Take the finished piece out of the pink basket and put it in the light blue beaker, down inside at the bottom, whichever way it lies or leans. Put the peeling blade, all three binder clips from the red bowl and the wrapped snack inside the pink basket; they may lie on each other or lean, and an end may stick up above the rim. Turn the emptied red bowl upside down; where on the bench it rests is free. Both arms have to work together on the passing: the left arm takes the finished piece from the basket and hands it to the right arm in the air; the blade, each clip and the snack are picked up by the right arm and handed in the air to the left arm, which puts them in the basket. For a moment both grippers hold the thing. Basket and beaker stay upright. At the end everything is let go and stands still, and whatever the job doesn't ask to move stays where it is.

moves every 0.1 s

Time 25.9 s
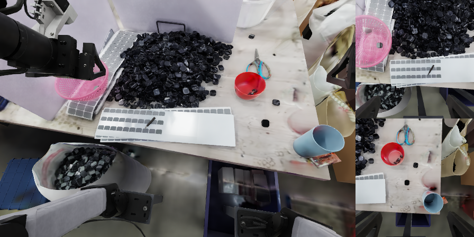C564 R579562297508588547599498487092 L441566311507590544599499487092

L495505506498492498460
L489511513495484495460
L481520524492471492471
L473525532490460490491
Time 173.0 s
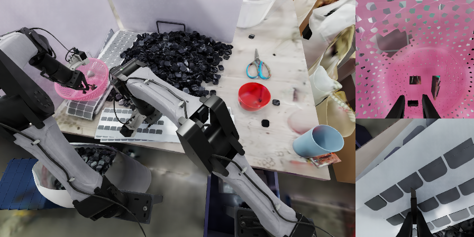C564 R465635310501600500422501562007 L392626347509598517594497467025

R498500502
R498499502
R498499502 L500498501
R499500502 L500498501
L500498501
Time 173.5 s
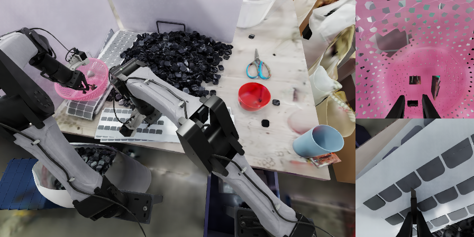C564 R465635311500600500422500562007 L392626347509598517594497467026

L500498501
L500498501
L500498501
L500498501
L500498501
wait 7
R499497500 L500484500503500502500
R499496500501499501500 L501469499507500504500
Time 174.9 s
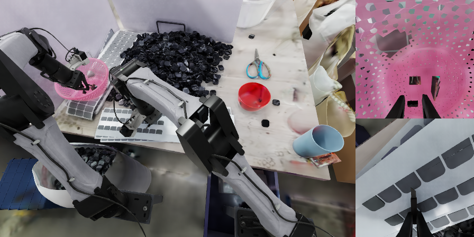C564 R465636311500600500422500562007 L392626347509598517594497467026

R500493500 L502443498513500506500
R500491501502500502500 L502420498519500509500
R500487501 L519418494518507505500
R499483500502500502500 L536429487512515500500
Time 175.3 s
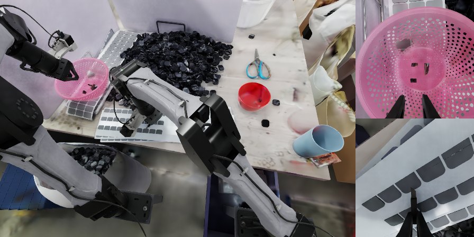C564 R465636311500600501422499562007 L394604346502594534593510466026

R499476500503499503500 L557458477502525491500
R500468500504500504500 L575483468493532485500
R501451500506500507500 L586493462490537480500
R500436502509500510500 L589491458491538478500
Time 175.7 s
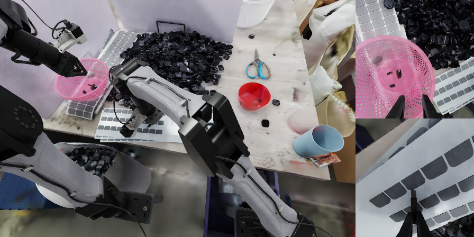C564 R466632310499600501422499562007 L413597341523593530580499440026

R515431500508510521500 L590487455494538476500
R531435498507518531500 L590484453497538474500
R544443497502526539500 L590483453500537472500
R538445509502530547500 L589482453502536471500
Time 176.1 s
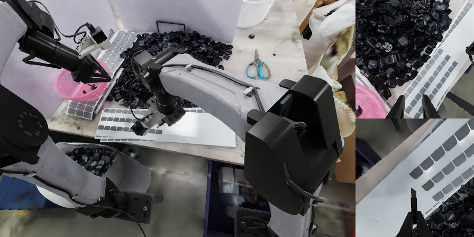C564 R483619304482598504436485575007 L439595331552584515550484415026

R529449511499530550500 L588480454504534469500
R525452505496527551500 L587478455506532467500
R525451501492524552500 L586477456509529465500
R528447499490521552500 L585476458511526464500
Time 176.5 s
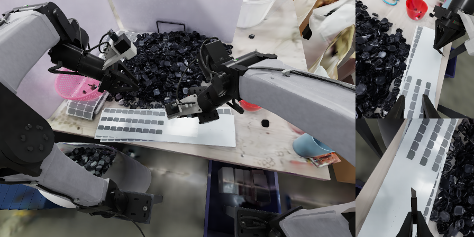C564 R501612305447584509475474593007 L465593319576565498514481403026

R530443498488519553500 L583474460513523463500
R533443495486516553500 L581473466516520462500
R529445491484512552500 L570480476514513469500
R526446489483509551500 L560485486511507476500
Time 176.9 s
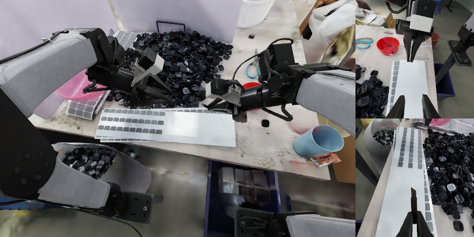C564 R518603306419556516509486599007 L490591307590541485487492401026

R499458490488503540500 L547490496507502484500
R477472491492499528500 L540493502504499490500
R466483493495496518500 L531495506501498493500
R469482500500496513500 L526497506500498495500
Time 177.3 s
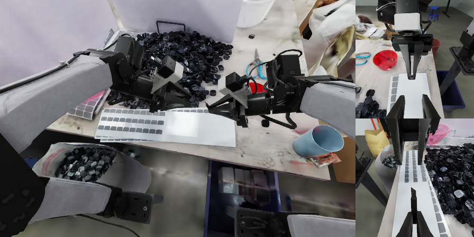C564 R515601304409539513515502599007 L502592305593534486485499401026

R482478505504498510500 L516494506499498496500
R490478505504499508500 L509493505499499497500
R493479502504498507500 L505492503
R493479500504498507500 L503493500
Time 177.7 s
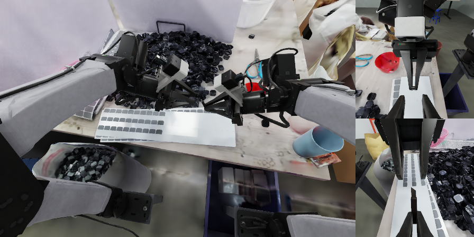C564 R513600305408538514516502599007 L504592307594533487487499401026

R494480499504497507500 L503494500
R494480498504497507500 L503494499
R494482497504497506500 L503494498
R496485498503498504500 L502495498
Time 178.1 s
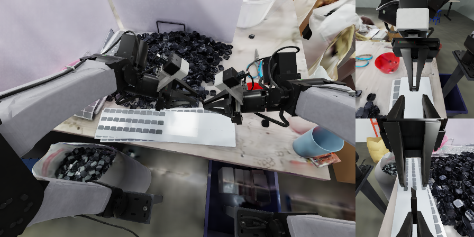C564 R512597305407533513514501599007 L505591307594532487487498401026

R497491499502499502500 L501496499
R499497501 L501497500
hold
hold
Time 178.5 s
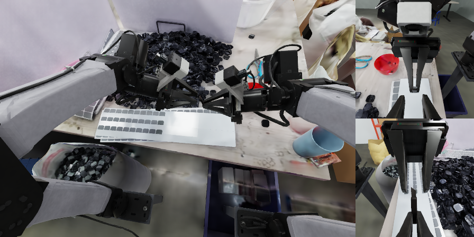C564 R511595305406531513514500599007 L505591307594532487487498401026

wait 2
L503500500
L507501500
L510502499
L510505499
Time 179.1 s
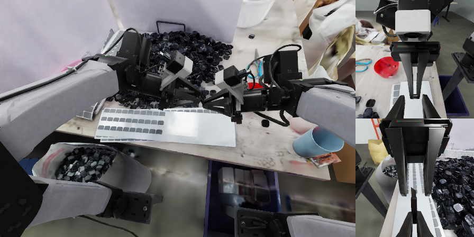C564 R511595305406531513514500599007 L508589306594530486485499401026

L509508499
L509511499499497502500
L505511501499497503500
L502510502500497503500
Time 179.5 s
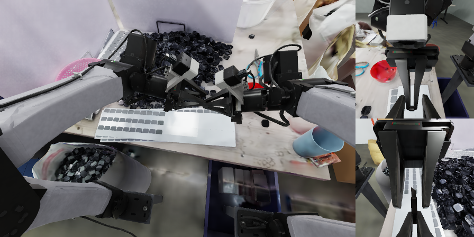C564 R511595305406531513514500599007 L511589305594529484484499401026

L499510505500496503500
L498511504500496504500
L498512503500497504500
L498512503500497504500
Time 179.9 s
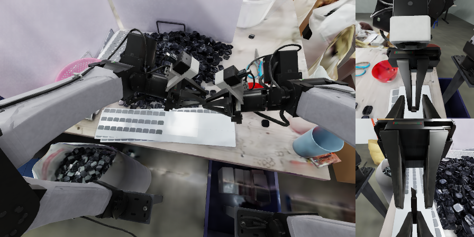C564 R511595305406531513514500599007 L511589306595529485485499401026

L498511502500497504500
L498508502500498503500
L499504502
hold
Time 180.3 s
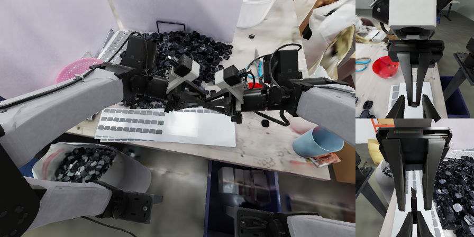C564 R511595305406531513514500599007 L511592306594532487487498401026

hold
L500500500500500500481
L500499500500500499482
L500499500500500499492
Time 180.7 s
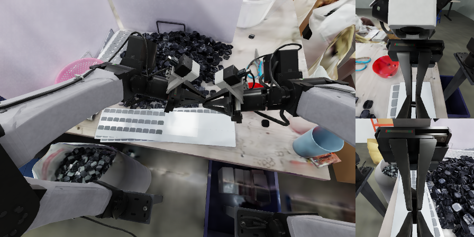C564 R511595305406532514514499599007 L511592306594532488487498401007

hold
hold
hold
hold
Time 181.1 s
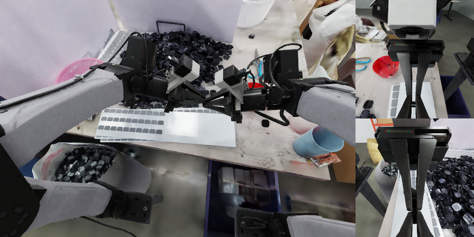C564 R511595305406532514514499599007 L511592306594532488487499401007

hold
hold
hold
R500500499500499501540
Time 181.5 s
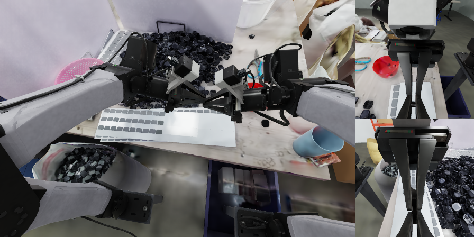C564 R511595305406532514514499599015 L511592306594532488488499401007

R500500499500499501540
R500500499499499501526
hold
R500499498
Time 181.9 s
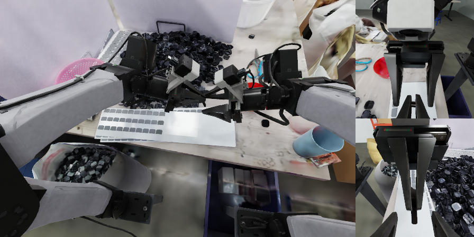C564 R511595306406532514514499599049 L511592306594532488488499401007

R500499498
R500499498
hold
R500500498
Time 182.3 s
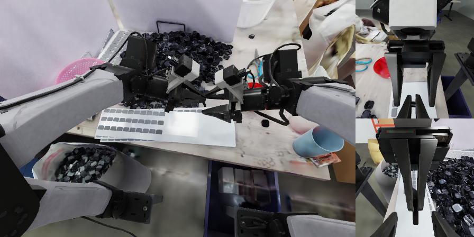C564 R511595305406531513513499599049 L511592306594532488488499401007

R500501497
R507505492497499499500 L495499499
R514510486494499498500 L491497500
R531510480481503494500 L479496503498500503500
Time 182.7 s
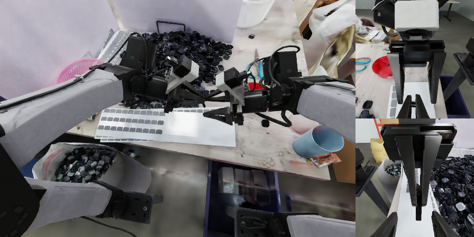C564 R513596303406533511512502599049 L510592306594532487487498401007

R547510476469508490500 L468493508497499505500
R556507476460515487500 L459494515495497510500
R558510472454518484500 L453503516489495515500
R557512469452521483500 L450516515483493520500
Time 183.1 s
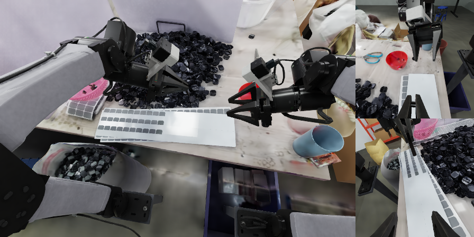C564 R531595302412545515530529591049 L497586313593537494494498400007

R559512470451523483500 L447522513480492524500
R560512469451527483500 L446522512480491526500
R560511470451529484500 L445521512480491526500
R559511469452532485500 L444521512480489526500
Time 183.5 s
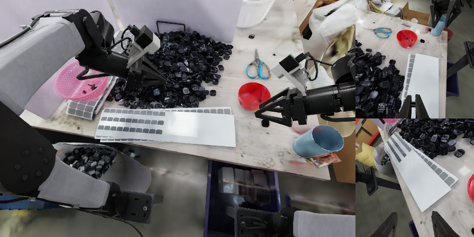C564 R550596299425563518558551563049 L481587321584554500509487401007

R560510469454535485500 L443521512480488525500
R561510469456538486500 L443521512480487525500
R561509470458539486500 L442521513480486524500
R561509470461541487500 L442521513480484524500
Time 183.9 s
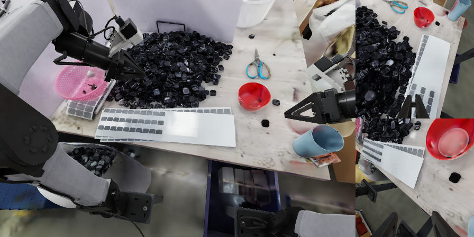C564 R570596296441578520581556519049 L465588328571570506526481405007

R562509471464543487500 L441521513480482523500
R562508470467546487500 L441520513481481523500
R563507471469547487500 L440520514482480522500
R564506472472549487500 L440520514483479521500
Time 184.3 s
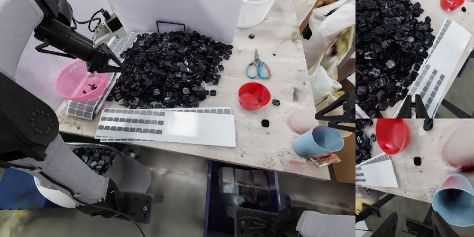C564 R589596291460589522584545469049 L449589335555582512547481414007

R566507474475550487500 L439521514484478521500
R567507475479551487500 L439521515485477520500
R570506477482552486500 L439521515486477520500
R571507478485552485500 L438521516488476519500
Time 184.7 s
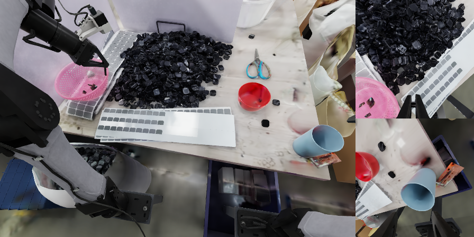C564 R607597285477595521562531428049 L433590342538591518567487427007

R571507478487551486500 L437521516489475519500
R553524480484540493500 L436521516490475518500
R538539482482529501500 L436520518492475518500
R520548486481516506500 L439521517494476517500
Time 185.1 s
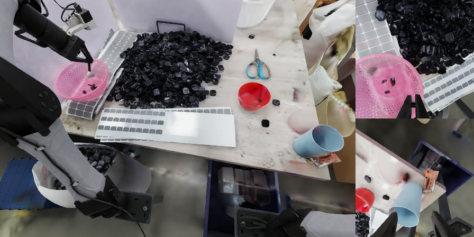C564 R619601282485597517535522409049 L419591347522595523582495443007

R511548487482509508500 L441521516495477517500
R507538487484505506500 L448519515496480515500
R505532488486504505500 L451517517498482514500
R505524488487503502500 L459517514498485512500
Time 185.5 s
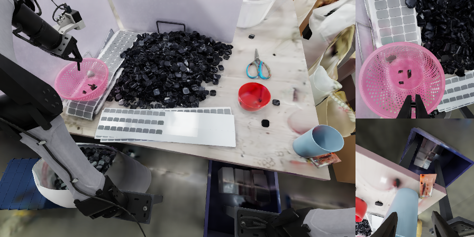C564 R619616282472596506528514405049 L406593351507597525592504460007

R505519489488503501500 L464517511498488510500
R506513489490502499500 L470516508497491509500
R506510489491502498500 L474515508497493508500
R506507488492502497500 L478515506497494507500
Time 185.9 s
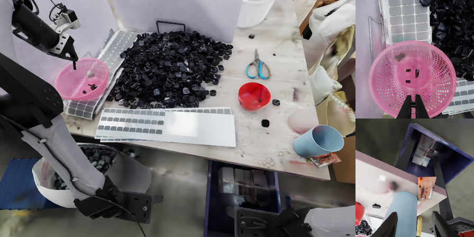C564 R620619281470595503527512405049 L402593353501597526594508466007

R506505488492502497500 L481515504497495506500
R506505488492502497500 L482516503496496505500
R506505489492502497500 L483516503496496505500
R505505489492502497500 L483516502496497505500
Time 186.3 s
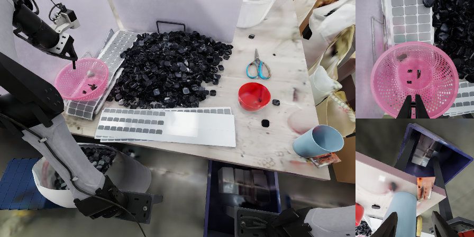C564 R620619281470595502527511404049 L401594354500597525594508467007

R505505490493502497500 L485514501496497504500
R504503492495501498500 L489508501498498504500
R502502495496500499500 L494502502
R501502497 L498498501
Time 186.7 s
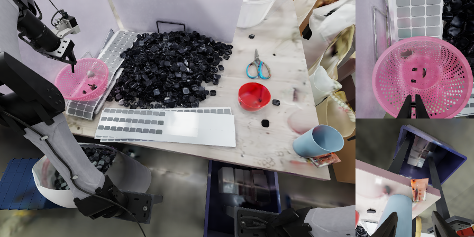C564 R621620279472596497526505404049 L398597354496597522595511469007

L501498501
L502498501
R499498501 L502498500
R499498501 L502498500
